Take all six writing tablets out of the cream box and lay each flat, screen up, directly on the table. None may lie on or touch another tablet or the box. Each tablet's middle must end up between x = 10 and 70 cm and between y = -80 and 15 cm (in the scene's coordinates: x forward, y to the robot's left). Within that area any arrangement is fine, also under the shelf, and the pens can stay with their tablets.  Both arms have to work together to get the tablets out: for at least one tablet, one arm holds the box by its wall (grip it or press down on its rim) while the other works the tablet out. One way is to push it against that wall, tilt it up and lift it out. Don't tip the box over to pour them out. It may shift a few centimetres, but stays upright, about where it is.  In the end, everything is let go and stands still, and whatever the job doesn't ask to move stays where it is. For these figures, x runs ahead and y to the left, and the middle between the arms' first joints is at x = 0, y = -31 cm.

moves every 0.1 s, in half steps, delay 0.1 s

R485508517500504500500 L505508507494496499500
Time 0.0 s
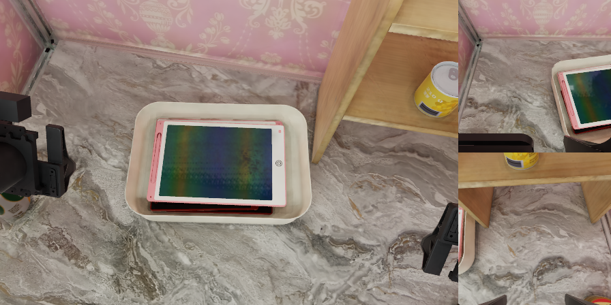C565 R582642280512572568598502480074 L431637311512567573598501482074

R470516532500506498500 L511516514488492500500
R436532559498504498494 L526530528478490500493
R417550577493502497494 L537550534468488502493
R402562584491500498493 L542560537464488503491
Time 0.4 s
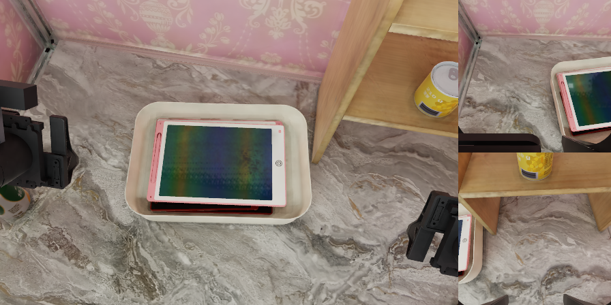C565 R575642287512569571598502482068 L433638314511571570599500485067

R399562580491498496500 L542558539464488503495
R397558579495496495491 L542552541466488502491
R393556578495496495500 L542550541468490502500
R392564576493494497492 L544554538466490502491
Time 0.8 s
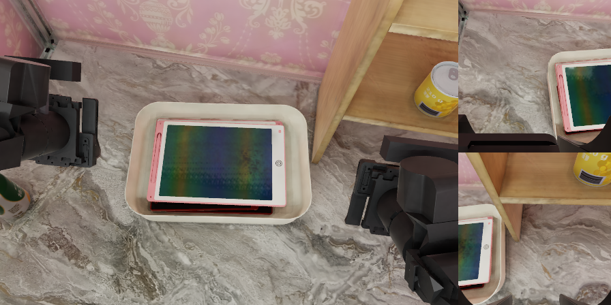C565 R556649301508570571599500488057 L440645320507583555599499489054

R393570578491494498500 L544558538466490502500
R401580578492492500492 L544562538466490504492
R404588582490492502500 L543566534466492504500
R422594572490494502495 L538564529470492504494
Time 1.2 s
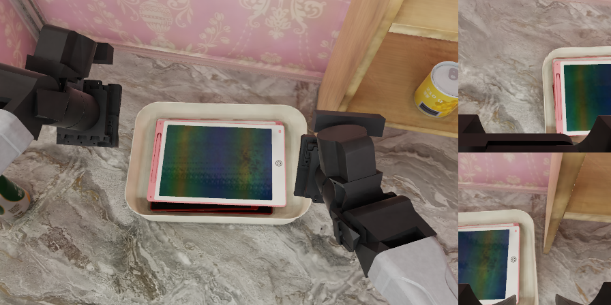C565 R538656315503570571600501495047 L446652327504592539600499494043

R437596565488494502500 L534562526474494503500
R464588544488496500500 L525556515478496502500
R478580533490496502500 L520550510484498501500
R486560513492496502500 L515540501488500502500
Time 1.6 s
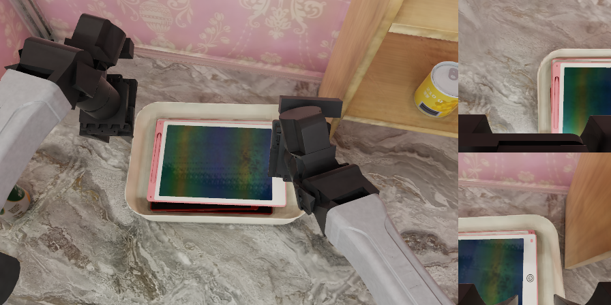C565 R529667326502571570600501496045 L450658331501596529600500497039

R491546504492498500500 L511530496490500502500
R496540499492498500500 L511526494490500502500
R496540499492498500500 L511526494490502502500
R495542497492498500500 L509528494490502502500
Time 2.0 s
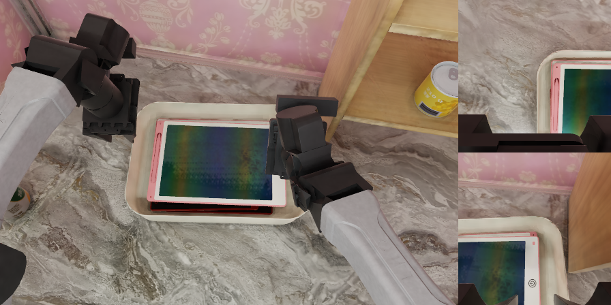C565 R529668328501571571600502497045 L450659332501596528600500498039

R495542497491498498500 L509530492490502502500
R497538494491498498500 L507526493492502502500
R497526494494498499500 L505516495
R497510496 L501508494
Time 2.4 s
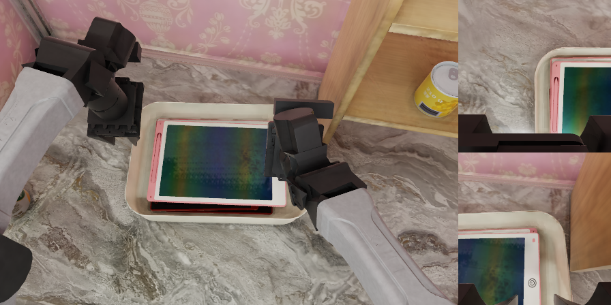C565 R528672328501573569600501497045 L451662332500597525600501497039

R499502496 L501506496
R499502496 L501506496
R499502496 L499506496
L499506496
L499506496
L499506496
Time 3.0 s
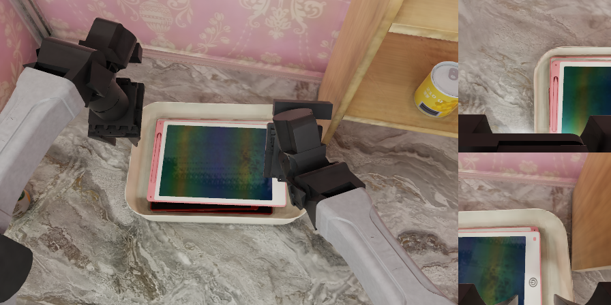C565 R528673328501573568600501497045 L451662332500597525600501497039

L500504498
hold
hold
hold
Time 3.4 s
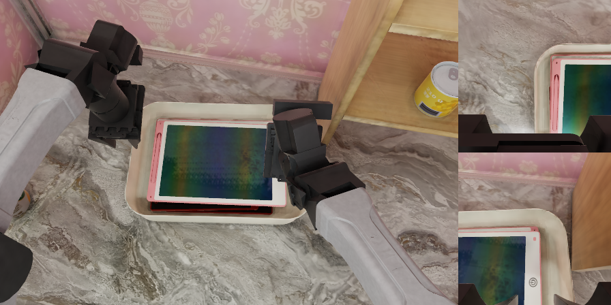C565 R528673328501573568600501497045 L451663331500597524600501497039

R494528501 L500530502500500500493
R486556503 L500560502500500500493
R488568500 L499568494498500500491
R494576489491500498500 L497552493
R500562488491502498500 L499526496502500500495
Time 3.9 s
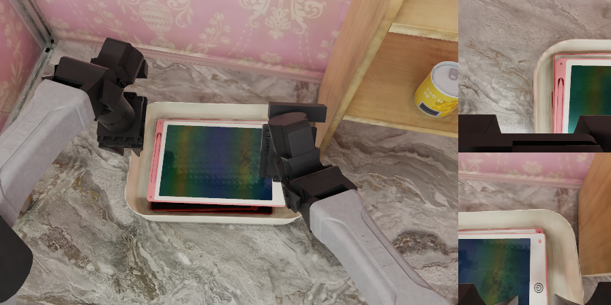C565 R526676329499571570600503498045 L452673331500597523600501497030

R501544494494502499500 L500512498
R500542492492502502500 L500498502504500499491
R501550485490502502500 L500490502504500499494
R499546486493502505500 L501484504506500499490
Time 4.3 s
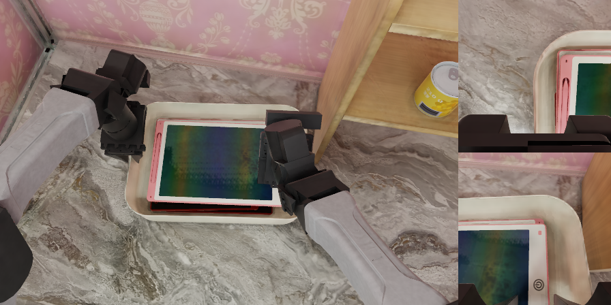C565 R526683328500574567600502498045 L451679331499598522600501497018

R500536488497502507500 L501484504506500499494
R493534485501504504500 L500484502506500499487
R486534480504504499500 L498482502504500499492
R479534476506502497500 L498486502
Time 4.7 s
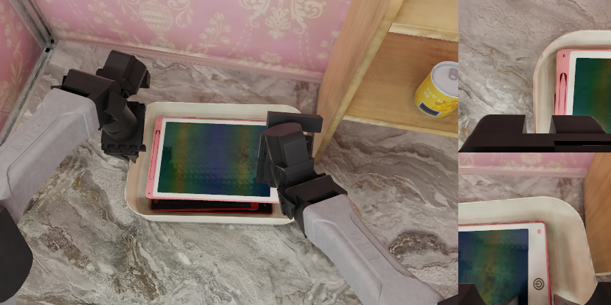C565 R525684330498570571600506496045 L451680331499598522600501498003

R472534471505502495500 L500492502
R464534470506500497500 L500498502
R455536468506496499500 L500502502
R456520472503492504500
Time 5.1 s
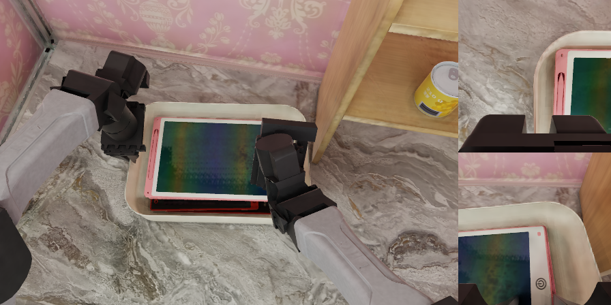C565 R523684330504562578600504492044 L451680331499597523600501498003

R453504476502488508500
R456478484504486511500
R460454491511486514500
R476442492502486510486
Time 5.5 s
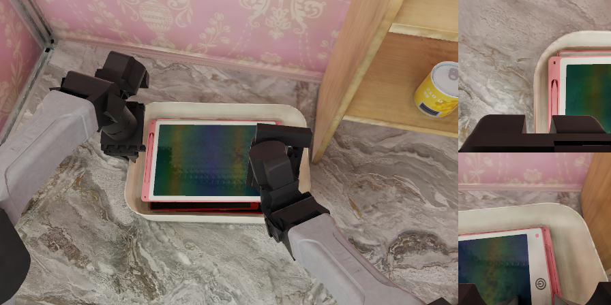C565 R521683330503559581600504493045 L451680331499597523600501498003

R493432495494486503485
R520436500483488497472
R539442511478490492483
R548446519486496490482
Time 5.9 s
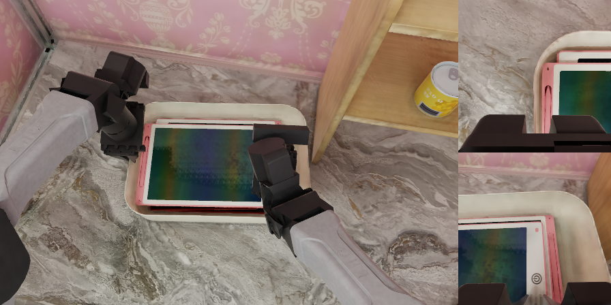C565 R521682324500569572600501498009 L451680331499597524600501498003

R550458529492502491500
R533480522497502494500
R516492517
R511498514
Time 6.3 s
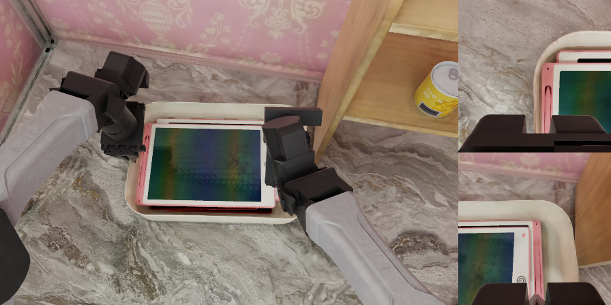C565 R526676326503574568600498498000 L451680331500597524600501498003

R510498512
R510496512
R510496512
R509494513
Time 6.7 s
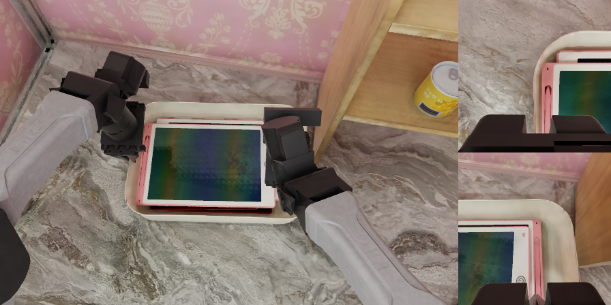C565 R527677326503574567600497498000 L451680331500597524600501498003

R508494511
R505496505
hold
hold
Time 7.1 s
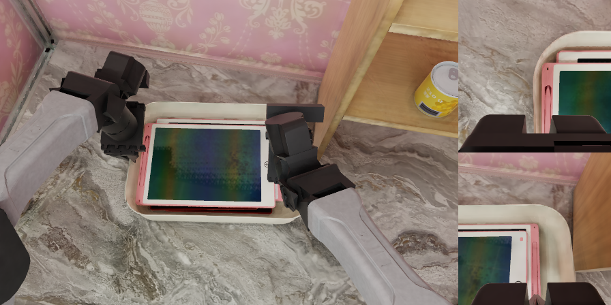C565 R528676328503573568600497498000 L451680331500597524600501498003

hold
R495510497499500504500
R493520495500500508500
R494532491498500511500
R497544484496500511500
R502554477493502505500
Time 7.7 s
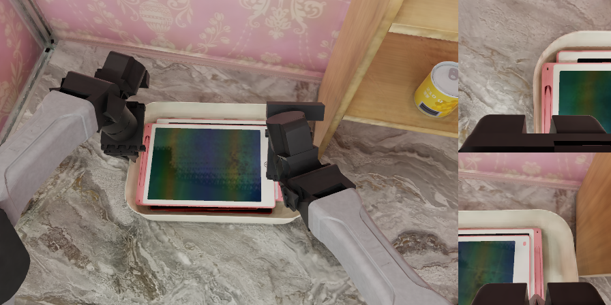C565 R527676329501572570600500499000 L451680331500597524600501498003

R502548479494502503500
R499540484
R499536484494502501500
R501534482494502501500
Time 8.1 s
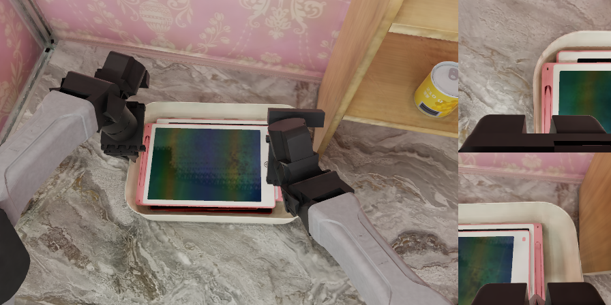C565 R527680329500572570600501499000 L451680331500597524600501498003

R501530484494502501500
R501526484494502501500
R499526484494502501500
R501524484494502501500
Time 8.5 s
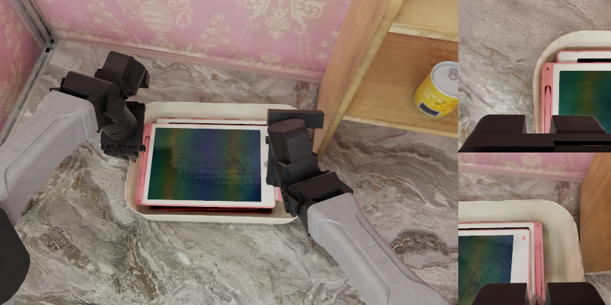C565 R527681328500572569600501499000 L451680331500597524600501498003

R499522486
R498514490
R497506496
hold
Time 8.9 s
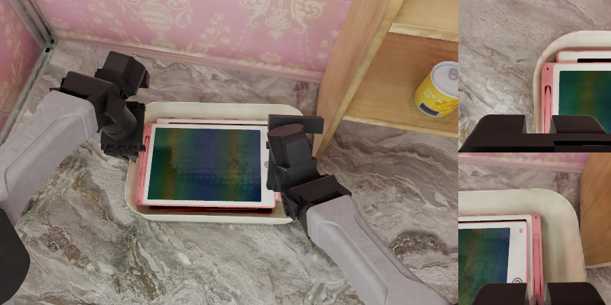C565 R527684326500574568600502498000 L451680331500597524600501498003

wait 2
R499512494495500497500
R500526488491500496500
R496524491491502496500
R493516493493502497500
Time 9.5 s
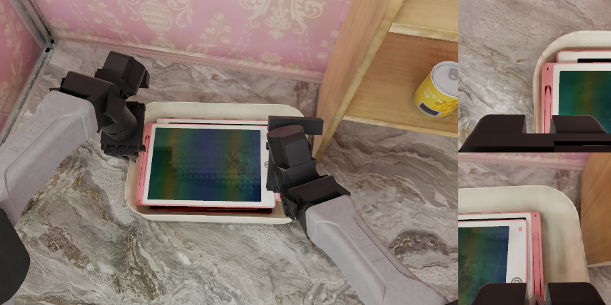C565 R527685326500574567600502498000 L451680331500597524600501498003

R485516495493500497500
R481516497493500497500
R473508497496498499500
R465502501498498500500
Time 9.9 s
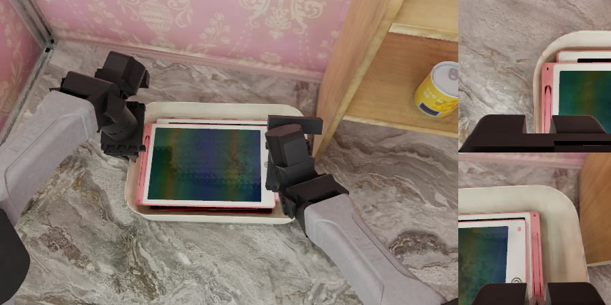C565 R527685326502575566600501496000 L451680331500597524600501498003

R467502500
R467502500
R471504497
R471504497
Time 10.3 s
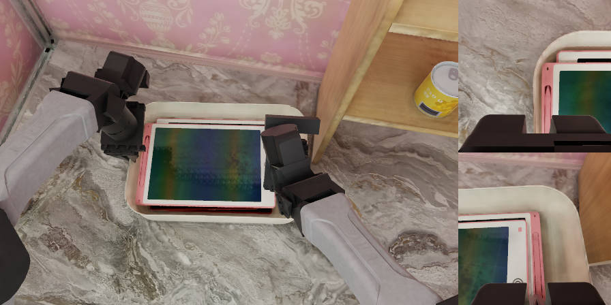C565 R527685326504575567600500495000 L451680331500597524600501498003

R471504497498494502500
R473504497498494502500
R475504499
R479504498
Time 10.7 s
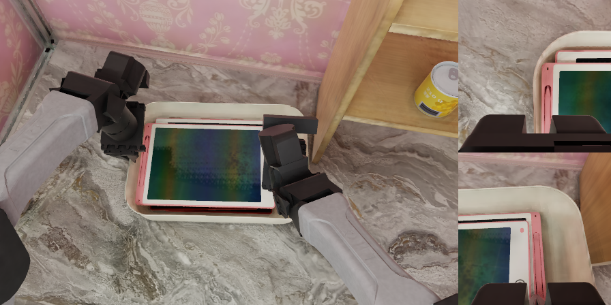C565 R526685327504574567600499495000 L451680331500597524600501498003

R481504497
R483504497
R483504497
R483504497499496504500
R483502497
R483504497
R483502497499496504500
R483502497499496504500
R483502497499496504500
R483502497499496504500
R485486497502494510500
R487470496505494515500
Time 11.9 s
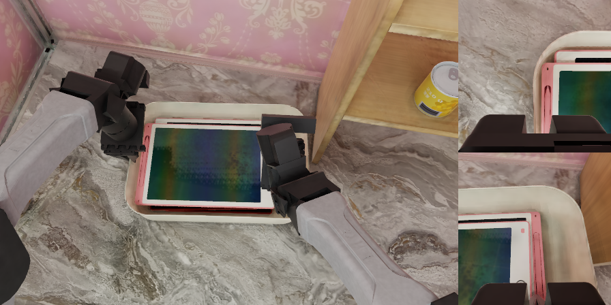C565 R526685327504575566600498495000 L451680331500597524600501498003

R482458493509494527500
R478446492511496539500
R473420489517498556500
R469392488521500565500
R465368488526502572514
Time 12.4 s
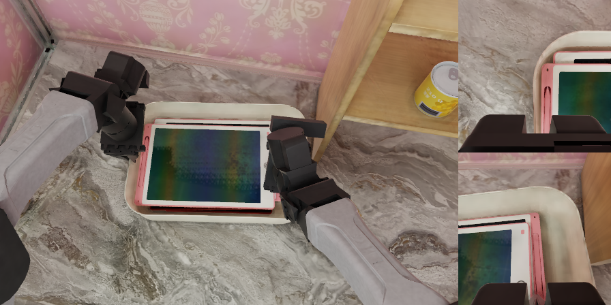C565 R525684326496572569599512494000 L451680331500597524600501498003

R460348491530504574506
R454338493529502576510
R446338492527498578505
R447344490521496579518 L506500499
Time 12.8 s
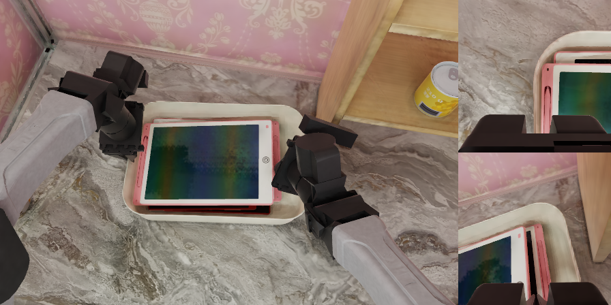C565 R524675326483562576591539488005 L450680331499597524600502498003

R442352485515494579511 L510500498
R439362481511492577517 L514500497
R437372478508492576511 L516500497
R434390474506492572516 L516500497
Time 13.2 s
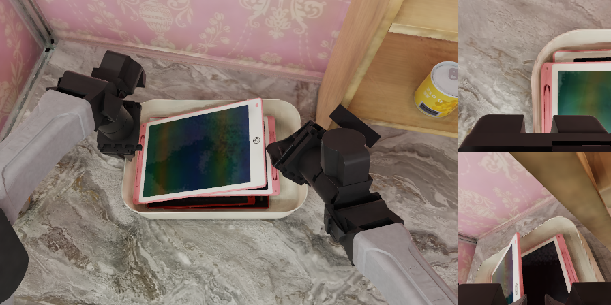C565 R520660329467547582572569489026 L449680332497597524600503499004

R437408469501492569510 L516500497
R442426472498496564515 L516500497
R447434478497500560508 L516500497
R450444483498502555513 L514500497
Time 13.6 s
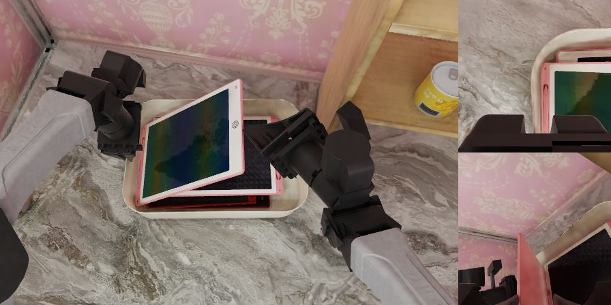C565 R508647329450528582543590495047 L450680331498597524600502499004

R458456492498506551508 L506500499
R498462502498510531505 L494500503
R536464507498512513500 L485500507503496506497
R551466513503514504500 L483500507503496506497
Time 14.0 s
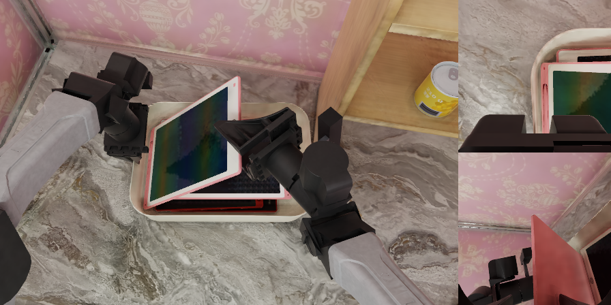C565 R496641326442516580521598496059 L453680330502597523600498496003

R549464511506514501500 L483500507503496506497
R547462511508514500500 L483500507503496506497
R547462511508514500500 L483500505503496506497
R547462511508514500500 L485500505503498506497
R547462513508514500500 L485500505
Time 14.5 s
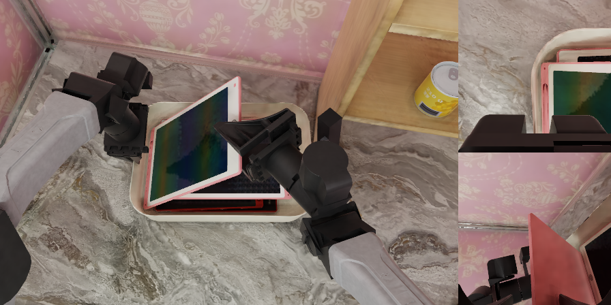C565 R497641326441517579521598495058 L453680330502597523600498497003

R543462510508514500500 L487500505
R531462504508512500500 L487500505
R516466501508508500500 L486500503
R508476500506504499500 L488500502
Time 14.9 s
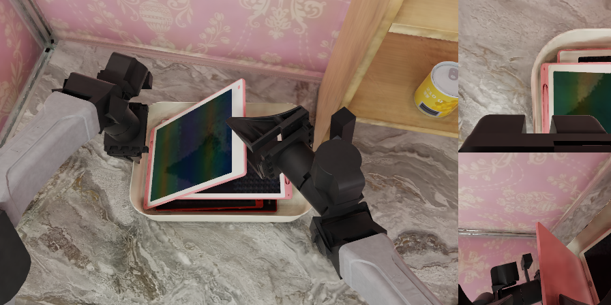C565 R501638327445515582520598495058 L453680330502597523600498497003

R504492501 L490500502
R503504504 L492500502
R503506504 L492500502
R502506502 L492500502
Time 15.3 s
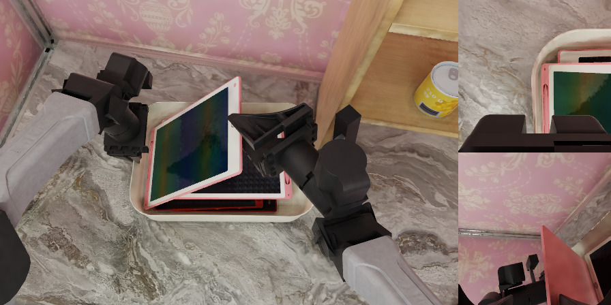C565 R502636327445514582520598497058 L453680331502597524600499497003

R500504502 L494498501
R500504502 L494498499
R500504502 L496498499
hold
